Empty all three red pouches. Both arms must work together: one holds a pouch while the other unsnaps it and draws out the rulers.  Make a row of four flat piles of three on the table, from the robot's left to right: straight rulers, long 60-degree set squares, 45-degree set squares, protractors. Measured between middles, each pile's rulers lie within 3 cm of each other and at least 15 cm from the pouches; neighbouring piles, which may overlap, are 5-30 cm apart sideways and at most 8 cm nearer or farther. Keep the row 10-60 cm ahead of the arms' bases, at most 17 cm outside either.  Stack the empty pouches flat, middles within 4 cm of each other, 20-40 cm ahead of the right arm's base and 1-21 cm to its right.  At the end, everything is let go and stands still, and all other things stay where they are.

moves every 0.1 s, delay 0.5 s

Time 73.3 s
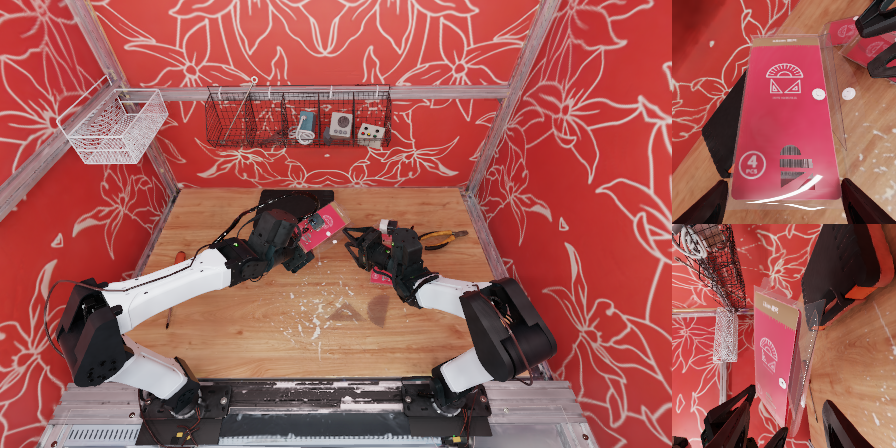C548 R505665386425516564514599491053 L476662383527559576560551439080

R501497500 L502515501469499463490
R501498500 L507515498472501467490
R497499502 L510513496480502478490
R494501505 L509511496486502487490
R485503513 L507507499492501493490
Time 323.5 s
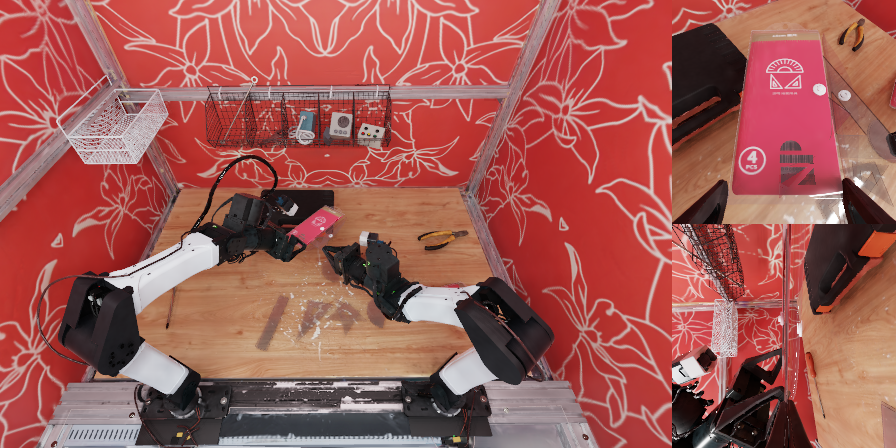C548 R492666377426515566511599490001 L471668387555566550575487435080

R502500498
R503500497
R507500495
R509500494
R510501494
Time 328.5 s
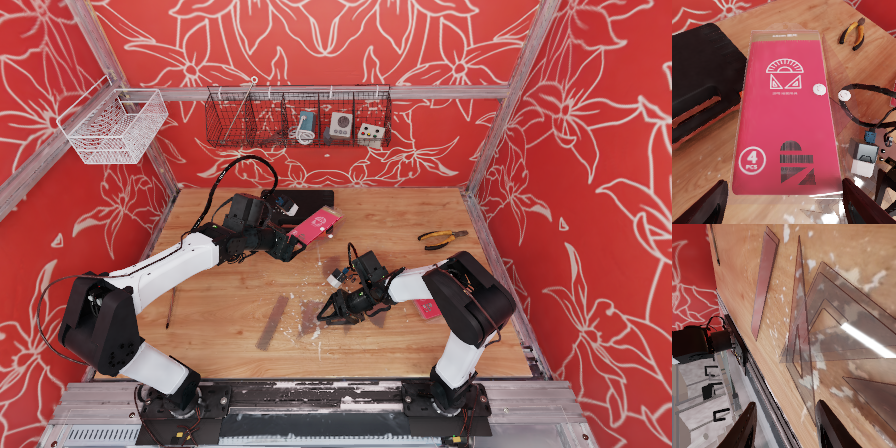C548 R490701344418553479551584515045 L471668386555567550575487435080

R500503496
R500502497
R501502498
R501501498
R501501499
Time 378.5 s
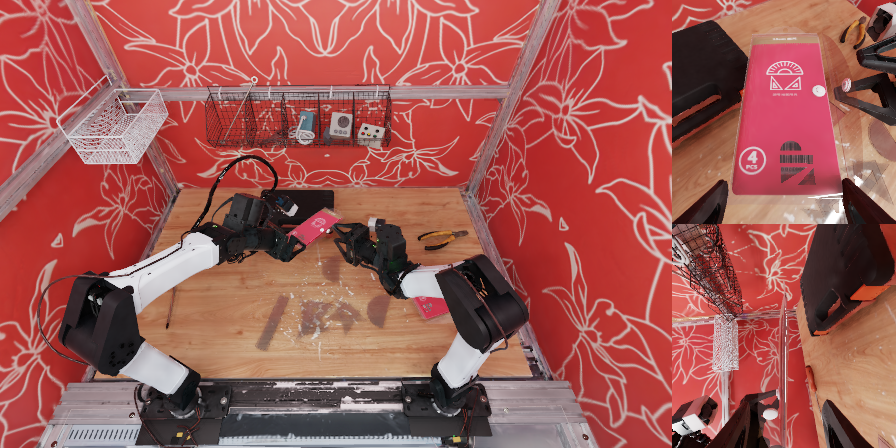C548 R498669393426516565509599487053 L471669386555567550575487435080

R499501501
R497501502
R496505504
R495510504
R501521500
R506528494
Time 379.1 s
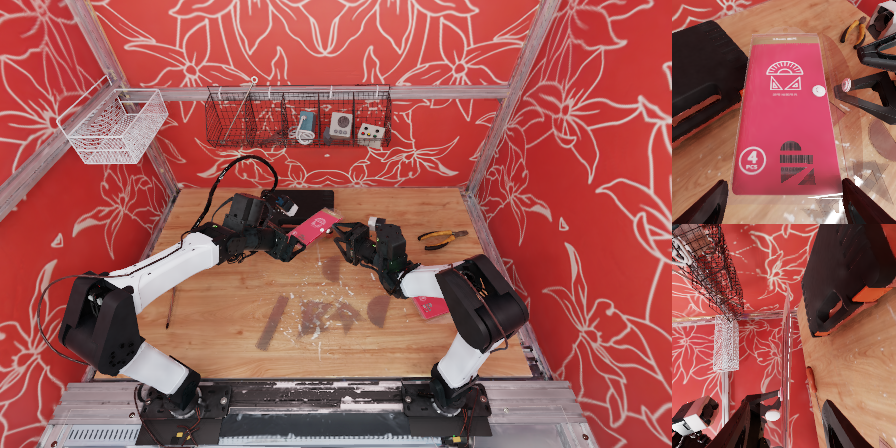C548 R498668393426515565509599488053 L471669386555567550575487435080

R509527490
R511526489
R514517487497500499500
R517510484496500498500 L501498501
R517495480491500493495 L501498501
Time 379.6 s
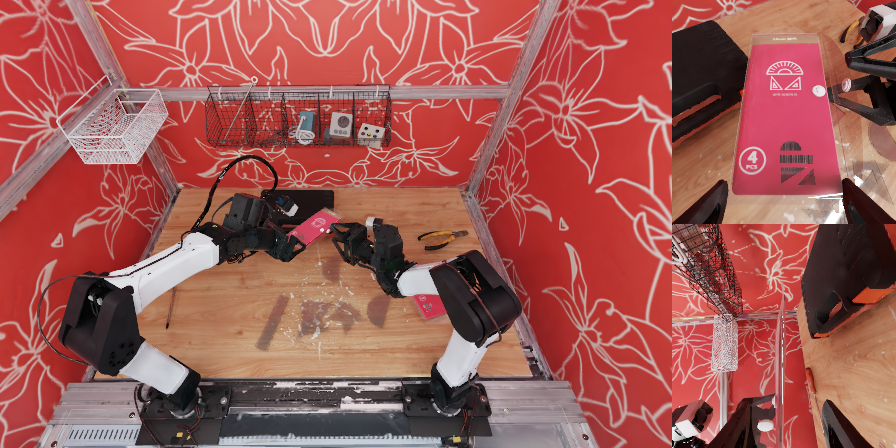C548 R497670394426514565509599489053 L471669386555567550575487435080

R514478476487499488495
R499469477483498484494
R486475481479498480494
R478504488477499481494
R480531492478501483494
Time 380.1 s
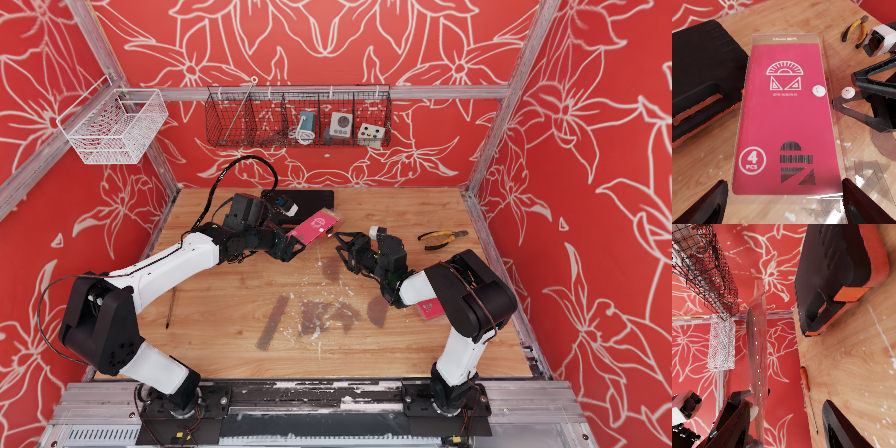C548 R500675391426515566510599489052 L471669387554567550575488435080

R490546498481503487494
R494543505486503490494
R498527505491503494494
R500512504495502497494
R501506501496502499494
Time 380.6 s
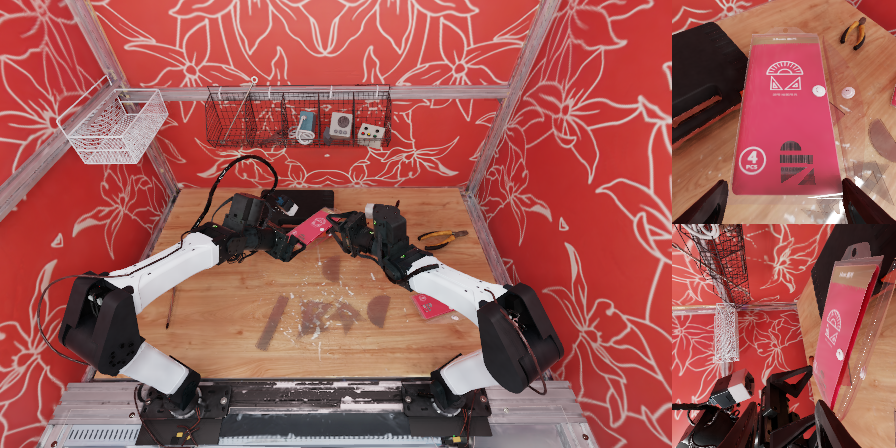C548 R494652386426525562520597485042 L471668387555567550575487435080

R501506500496501499494
R502508499496501499494
R501508499496501499494
R502508499496501499494
R501508499496501499494
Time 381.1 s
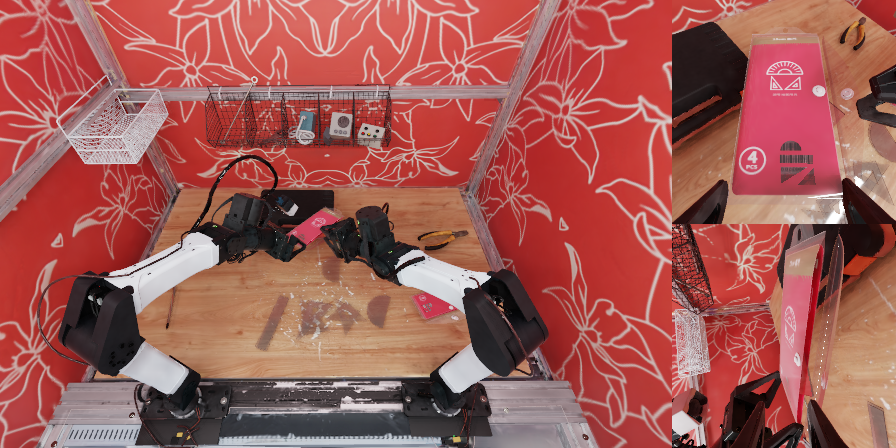C548 R491662387430539560529592474031 L471668387555567550575487435080

R501506499497501500494
R501503499498501500495
hold
hold
hold
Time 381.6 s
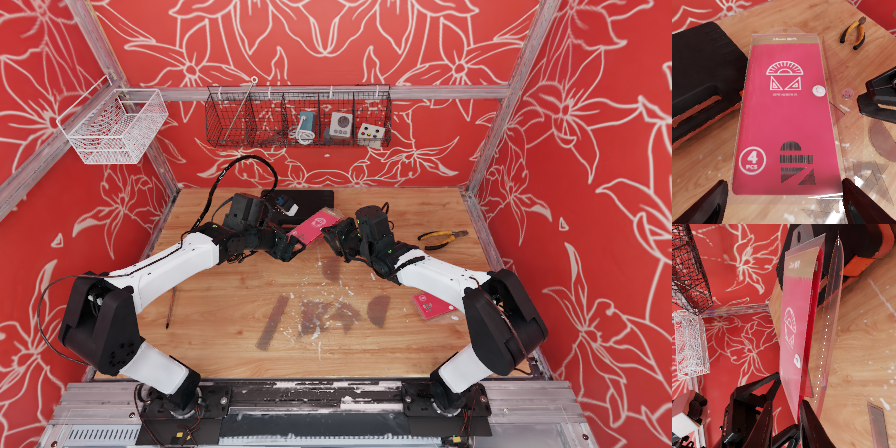C548 R491662387431540560529592473020 L471669387555567550575487435080

hold
hold
hold
R499500500
R498500500
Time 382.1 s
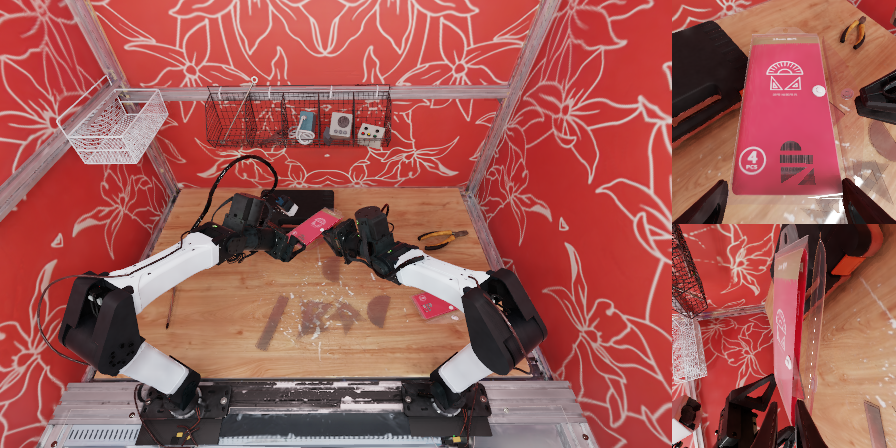C548 R491664387431542559530591470014 L471669386555567550575487435080

R498502501
R498504501
R499508501
R499512500
R499512500
R500513499
R500509499
R500507499
R501507500
R501507500
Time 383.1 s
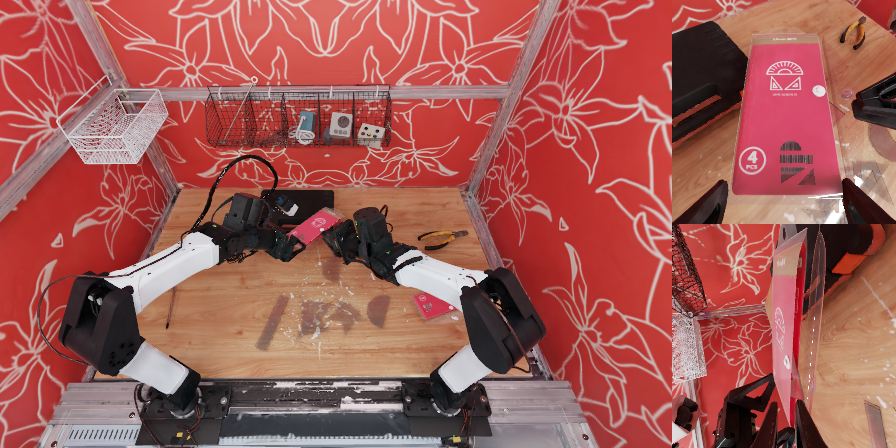C548 R491665387431542559529591470014 L471668386555567550575487435080

R501507500
R501506500
R501504500
R501502500
R501502500
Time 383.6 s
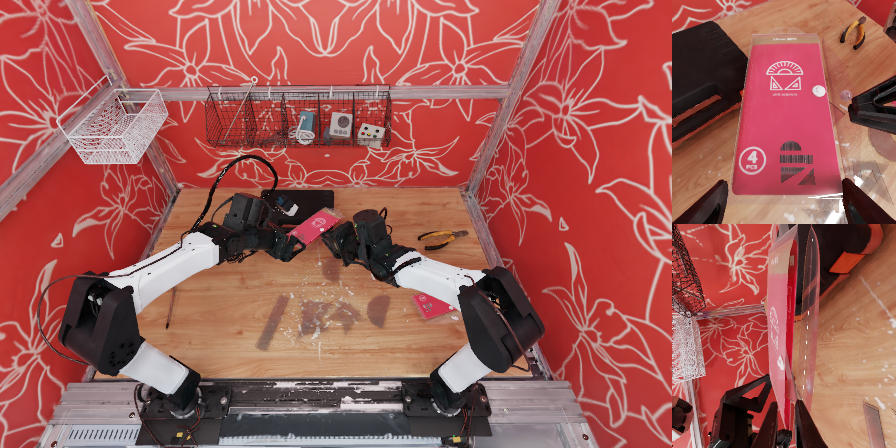C548 R490666387431541560529591470014 L471668386555567550575487435080

R501502500
R501502500
R501502500
hold
R500502499
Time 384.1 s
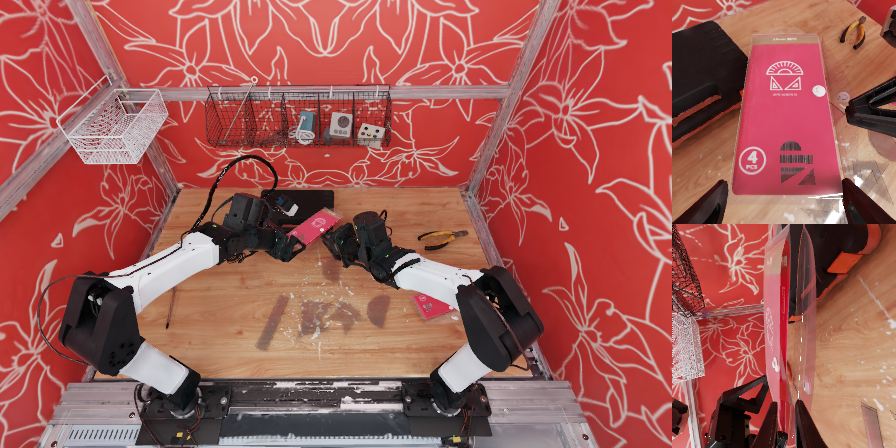C548 R491667387431541560529591471014 L471669386555567550575487435080

R500502499
R500502499
hold
R499502500
R497502501
R495503504
R493503506
R493501505
R494499504 L502498502
R495498502501500501500 L502497502
R496498501502500503500 L502497502
R497498500505500506495 L502497502
R498499499508500509495 L502498501
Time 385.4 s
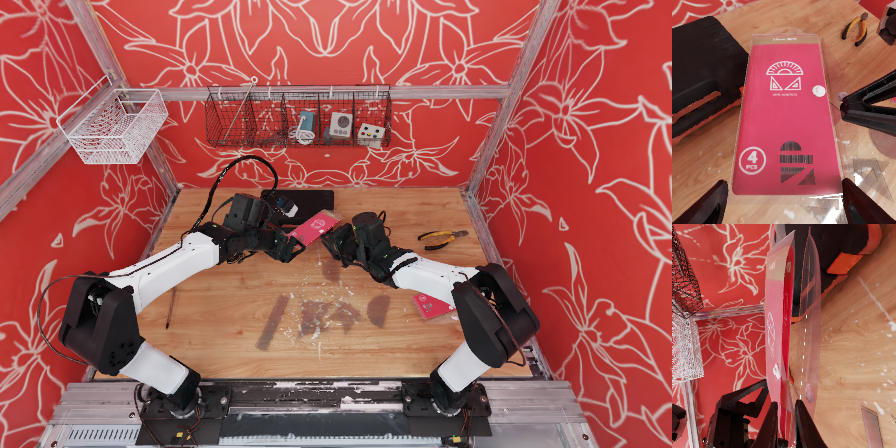C548 R489668388431541560529591471014 L471669386554569549575487435080

R498499499510500512500
R498497500511500513500
R498498500510500512500
R498497500509500510500 L501498500
R498498500506500507500 L501498500
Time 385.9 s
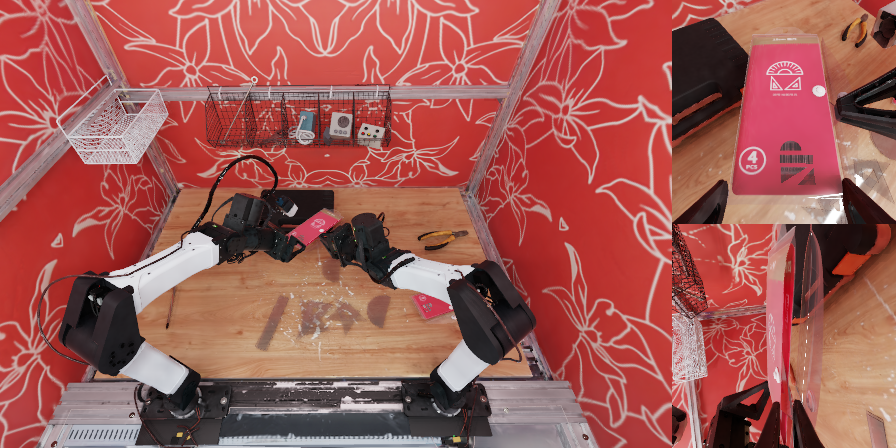C548 R489668389430537561526593474009 L471669386554568550575488435080

R498498500503500504500 L501498500
R499499499 L501498500
R499501499
R499503498 L500500498
R499504498 L500501498
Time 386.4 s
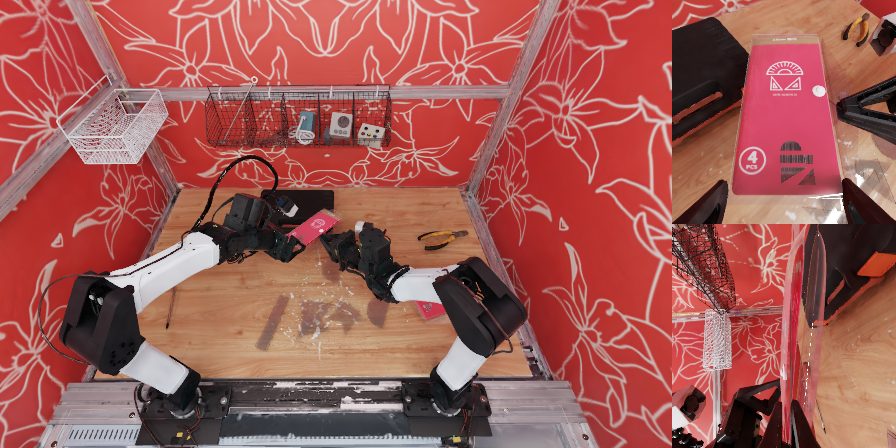C548 R489668389427518566512598486008 L471669387554568550575488435080

R499504498 L500501498
R499504499 L500501498
R499504499 L500501498
R499504499 L500501498
R499504499 L499501498
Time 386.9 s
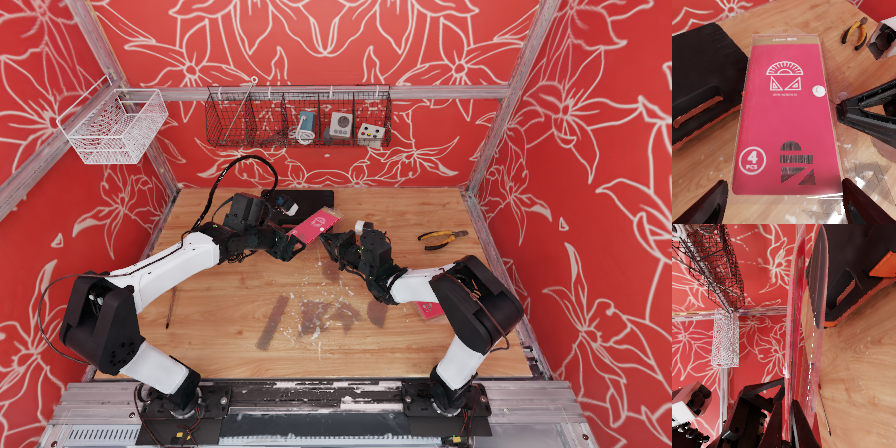C548 R489667389426514566509599489008 L471669387554567551575488435080

R499504499 L499501498
R499504499
R499503499
R500503499
R500502500
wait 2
R500501500500500500495
R501500500500500500495
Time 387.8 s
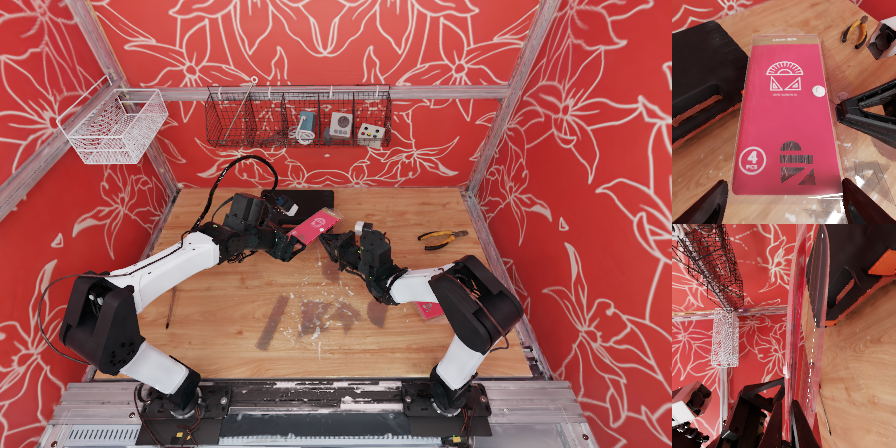C548 R489668389426514566509599489008 L471669387554567550575488435080

R500498501
R500497501
R500497501
R500497501
R501497501
R501497501
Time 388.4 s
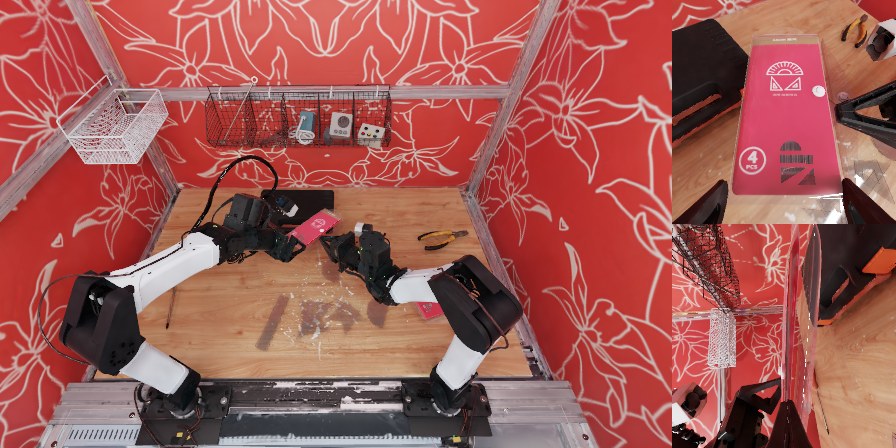C548 R489669388426516566510599487001 L471669387554568550575487435080

R500497501
R500498501
R501498501
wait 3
R502499499
R503499497
R507499494
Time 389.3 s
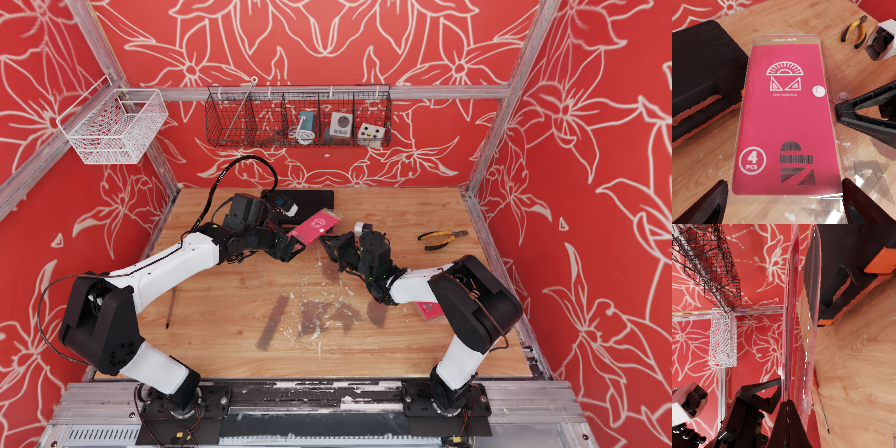C548 R489668388426515566509599488001 L471669387554567550575488435080

R510499492
R516498492
R520497494500500501500 L500499502
R523496496 L499499503
R523496496 L499500503
R520496496 L498500502
R516496496 L498500502
R510497496 L498501502
R506497496 L498501502
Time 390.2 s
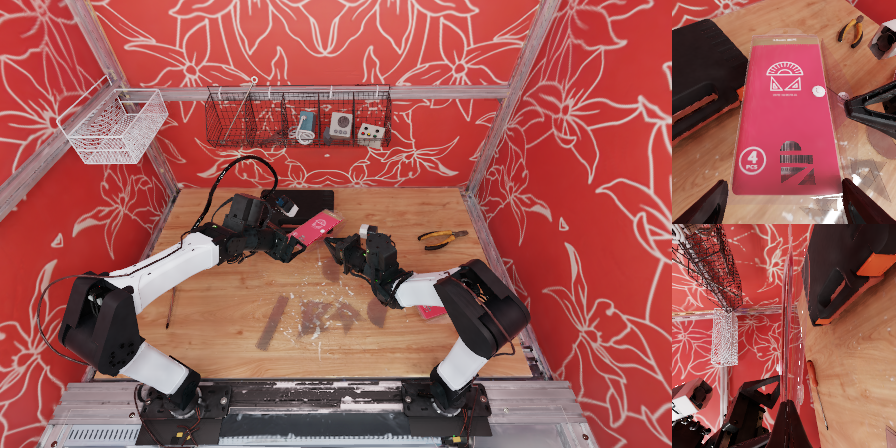C548 R493669387426515566509599488001 L471669386556567549574486434080

R504497496 L498501502
R503497497 L498501502
R503497497 L498501502
R503497497
R502497497
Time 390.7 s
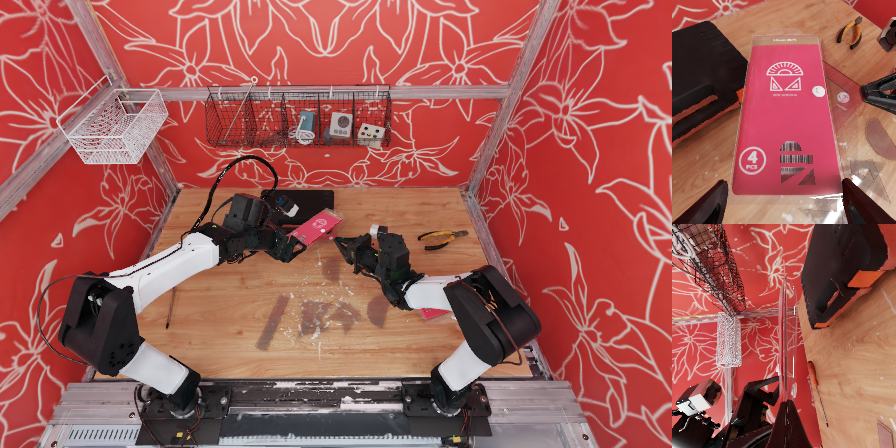C548 R499668387426514566507599487001 L472669386556567549574486434080

R501498498
R500498499
hold
hold
hold
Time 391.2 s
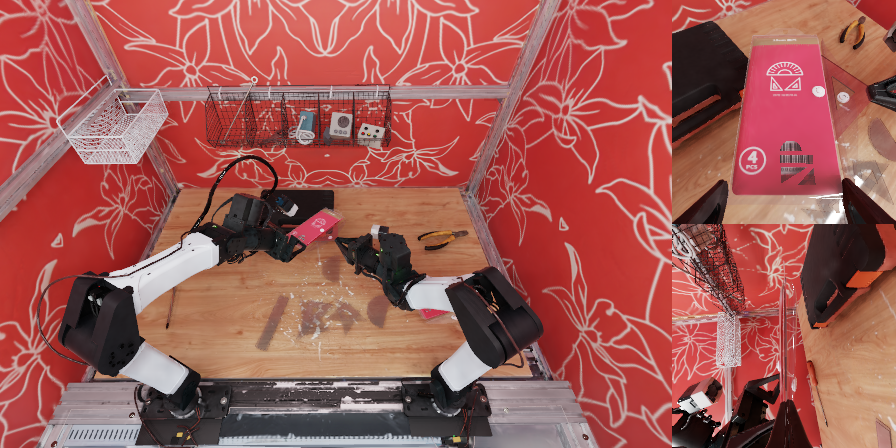C548 R500668386426515566508599487001 L471669386555567550575487435080

hold
hold
R503498498
R506497497
R514494492
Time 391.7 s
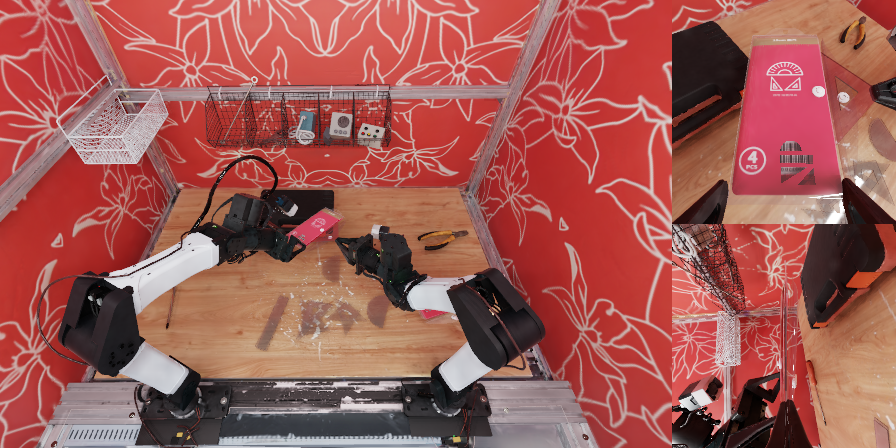C548 R500668386426515566508599488001 L471669386555567550575488435080

R521492488
R521493488
R516491490 L500503499
R506493495 L500504498
R502494499 L500504498
R500494502 L500504498
R500493503 L499504499
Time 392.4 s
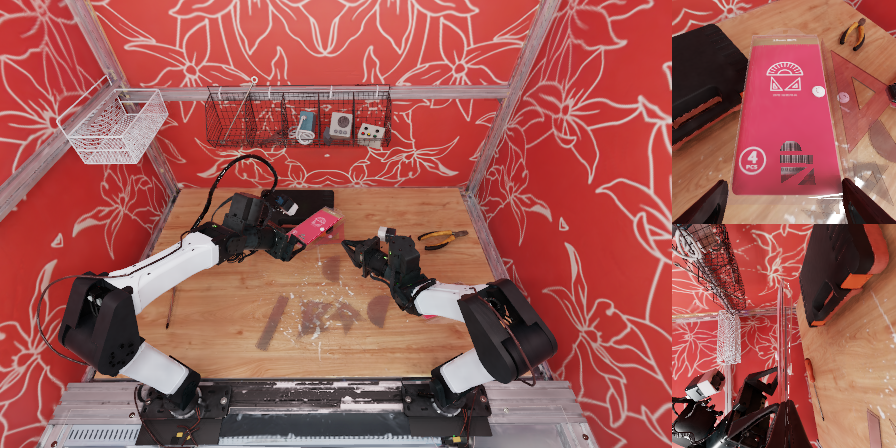C548 R506667382426515566509599487001 L471668387555566551575488435080

R500492503 L499504499
R500491503503500501500 L499504499
R500491503503500501500 L500503498
R500492503503500501500 L500503498
R499492503 L500503498
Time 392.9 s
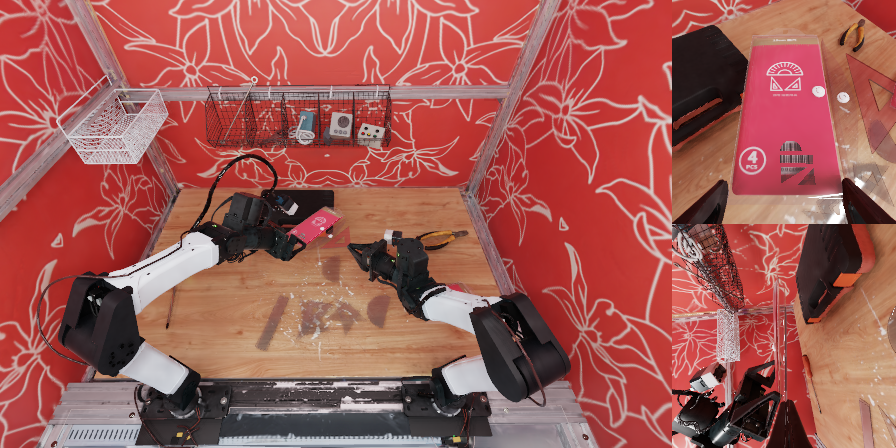C548 R508667380426517565510598486001 L471668387555566551575488435080

R499492503 L499503499
R499492502 L499503499
R499493502 L499503499
R499495502 L500503498
R500497501 L500503498
L500503499
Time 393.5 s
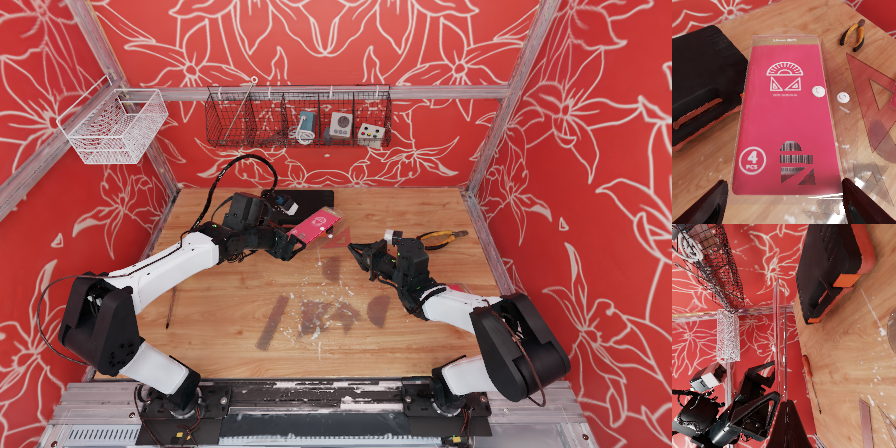C548 R508667380425517565510599486001 L471668387555566551575488435080

L499503499
L499503499
L500502499
hold
hold
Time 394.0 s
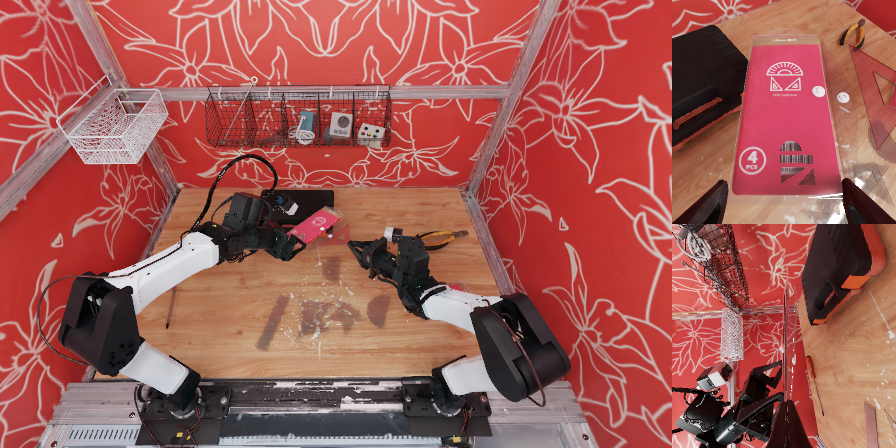C548 R508665381425514565509599488001 L471668387555567551575488435080

hold
R501507495499495497500
R503512490498489495500
R506526478496477489500 L500500500501499499490
R506537466495467483500
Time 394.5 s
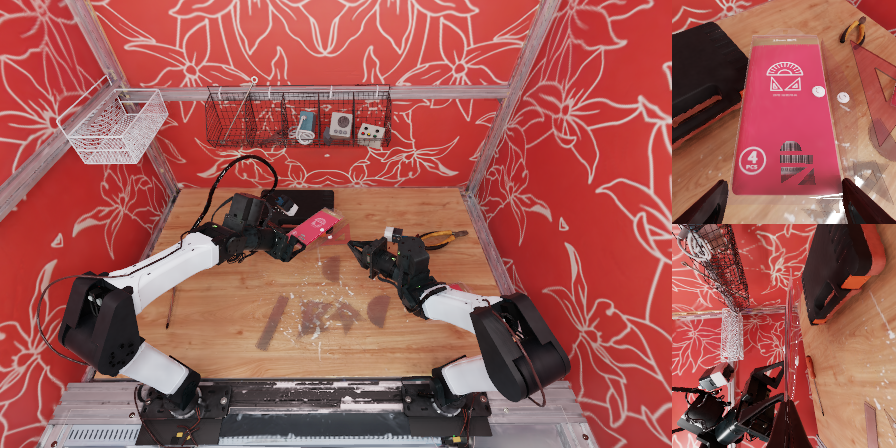C548 R508665381425514565509599488001 L471668386555567550575488435080

R505545455493458480500
R503551447492452478500 L501495502503499498490
R504558441489449478500 L501494503504500497490
R507563434486448478500 L500495502504500497490
R505563431486452480500 L500494501503500498490
R504561430486455482500 L501493500503500498490
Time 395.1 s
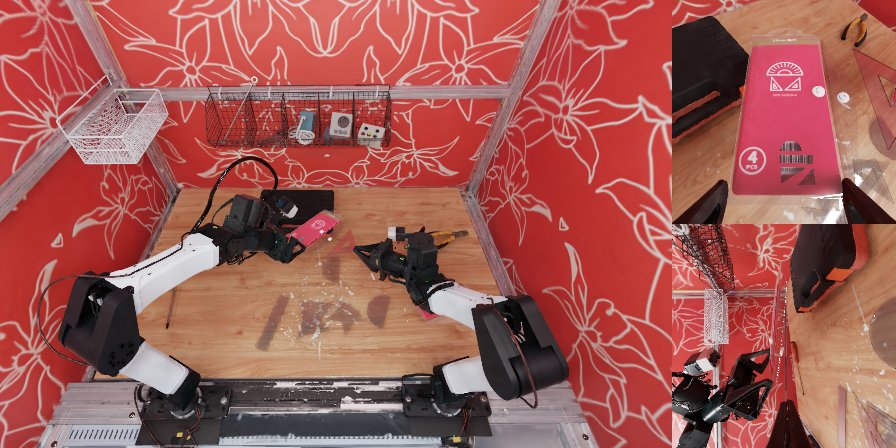C548 R512669378417523551522597491001 L471670386554568549575487435080

R498554438488466487500 L501492500502500498490
R493546447490478492500 L500493500
R493532462492488495500 L499495500
R497527474493494497500 L500497499
R501521483493497497540
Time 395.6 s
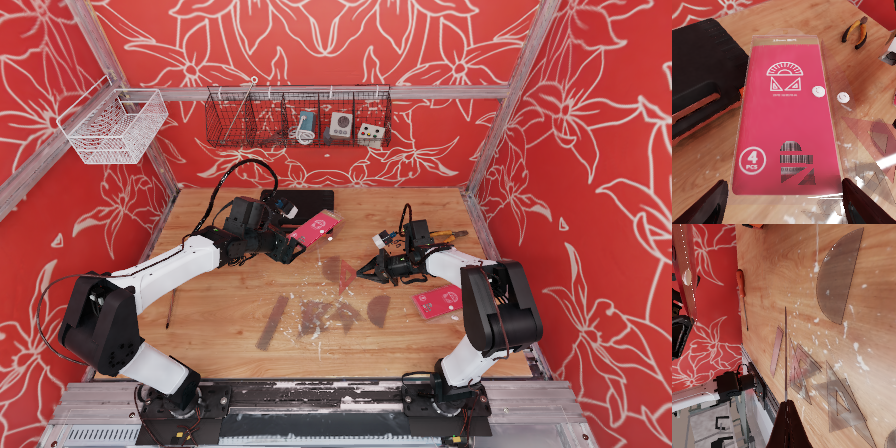C548 R514689368414552499552585509001 L471670387555566551575487435080

R501518484493498498540
R502515483492499497524
R502514482491499497500
R502512482490499497500
R502512481490499497500
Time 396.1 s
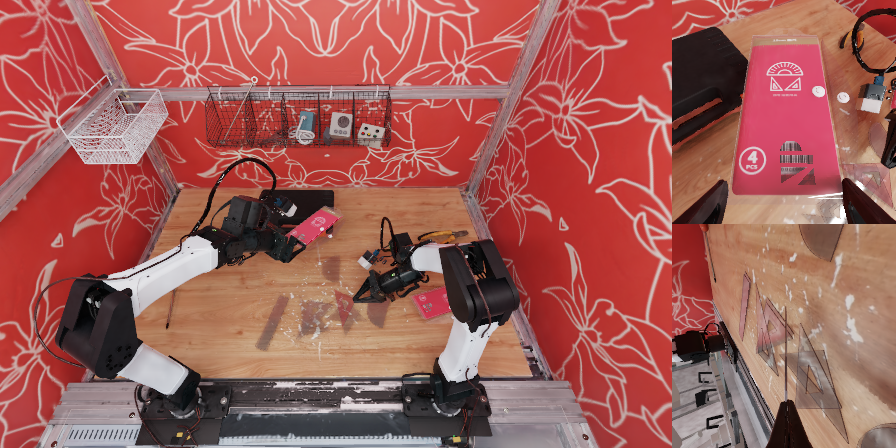C548 R512699358419556483554583517009 L471668387556565552575487435080

R502511481490499497500
R502511482490499497500
R502509484491499498500
R501506487493499498500
R501502492496500499500
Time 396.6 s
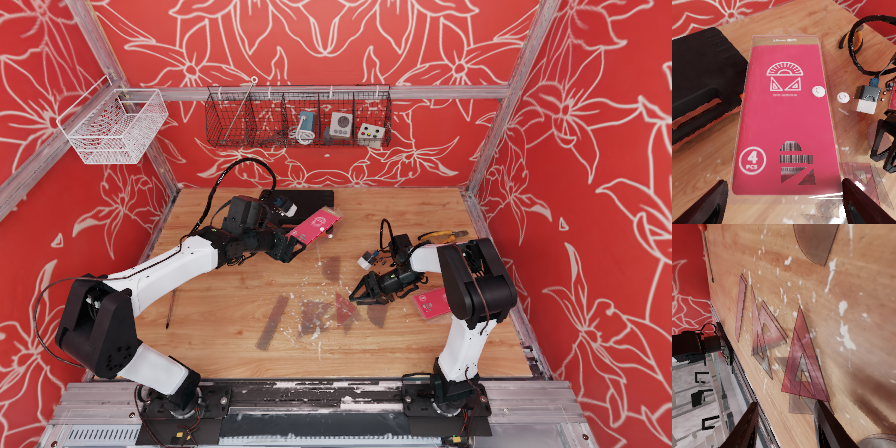C548 R511701359419556484554582518041 L471668386556564552575487435080

R500500496
hold
hold
hold
hold
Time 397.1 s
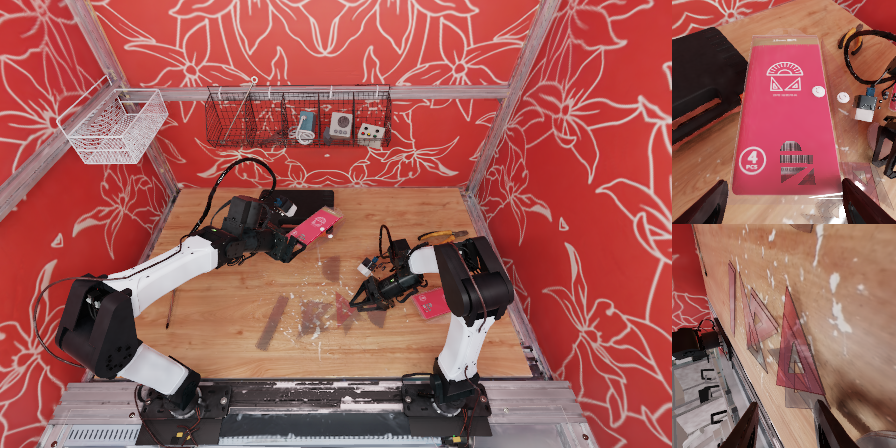C548 R512703355420557479555582513041 L471668386556564552575487435080

R504498502
R508498503
R517492505
R524487508
R526473513502501501500
R524462513502502501500
R511459519502512502467
R499459525503522503467
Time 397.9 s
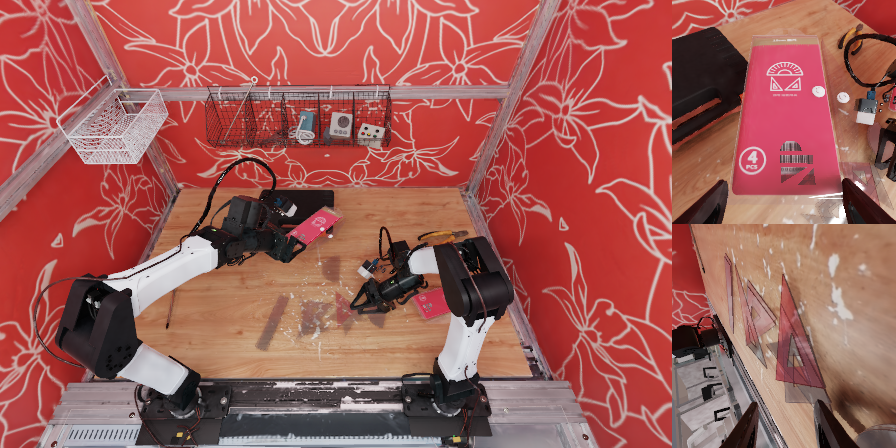C548 R513704354421557478556582511041 L471668386556564552575487435080

R486462537503534504484
R477466548503543506500
R471468559503548508500
R471466570504553508500
R472461577506553509500
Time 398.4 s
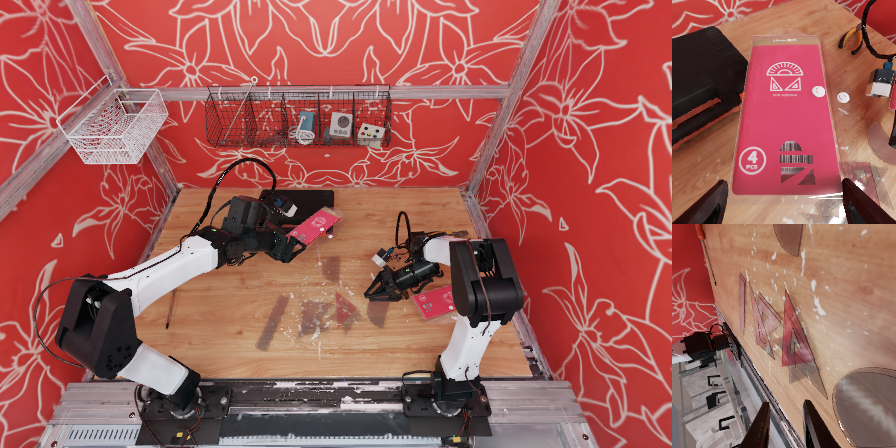C548 R521694360419557485556582507016 L471668386556565552575487435080

R474457578508552509500
R476456571509541509500
R477456566509530508500
R484459555509520507500
R489464541508513505500
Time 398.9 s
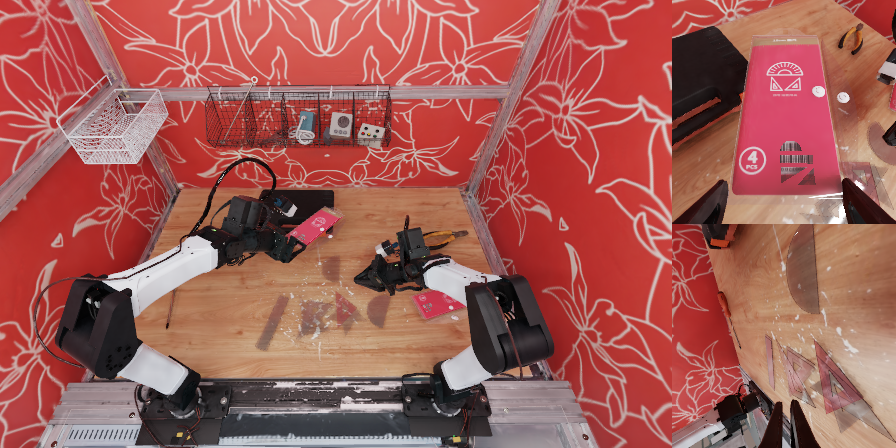C548 R511687370421557522554582480007 L471668386556565552575487435080

R495472526507508504500
R496478518506505503500
R498485513505504502534
R498487512505503502534
R498486512505502502517
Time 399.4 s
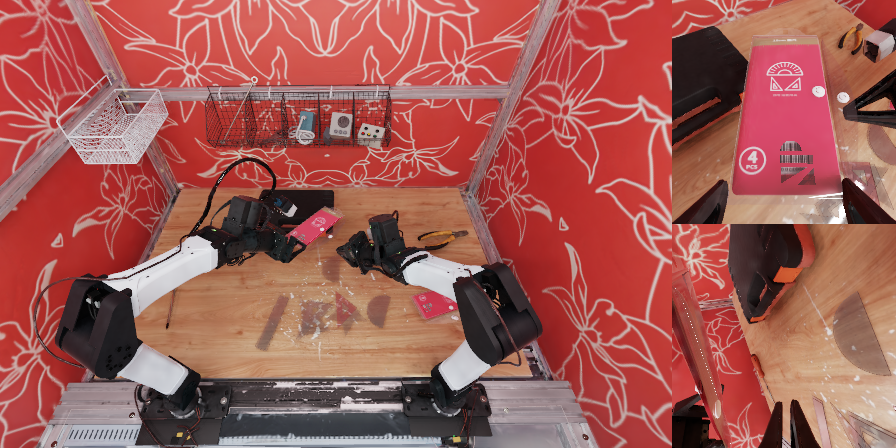C548 R501679387432554550541584465007 L471668386556565552575487435080

R497486512505502502500
R498486511505502502500
R498489508505501502500
R498491505504501502500
R499494503503500501500
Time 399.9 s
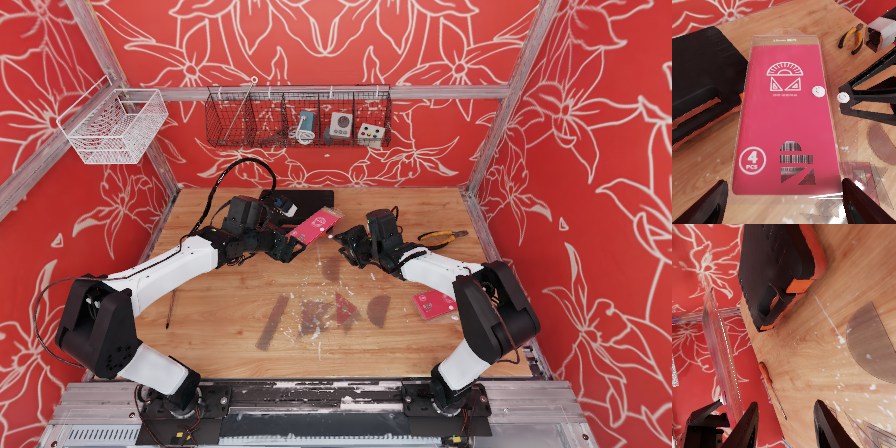C548 R500676390434552554538585464041 L471668386556565552575487435080

R499496502
R499497501
R499498501
hold
hold
